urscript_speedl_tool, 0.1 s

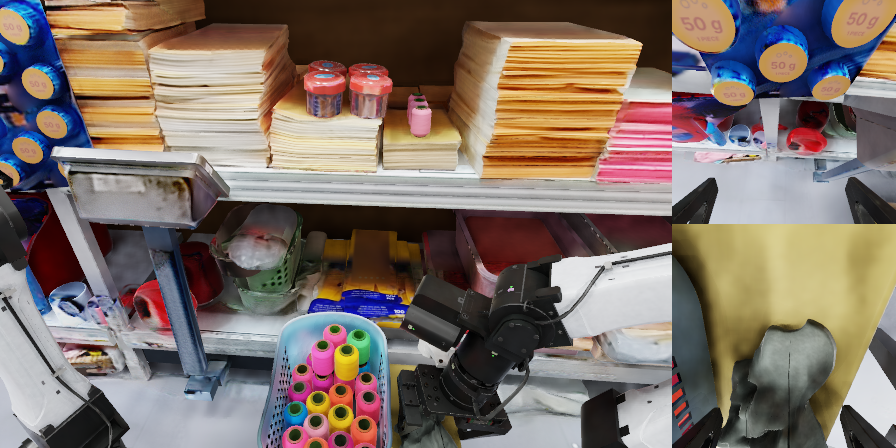R 124 520 307, -26 97 2, 96 26 5, 86. L -556 265 550, 8 56 83, 100 -6 -6, 94. Camera 305, -1 53 85, 100 2 0

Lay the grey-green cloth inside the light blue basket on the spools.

speedl(in_tool([-0.001, -0.003, 0.000, 0.00, 0.00, 0.00]), a=5) # right
rq_move(20) # right
speedl(in_tool([0.000, 0.000, 0.000, 0.00, 0.00, 0.00]), a=5) # left
rq_move(0) # left
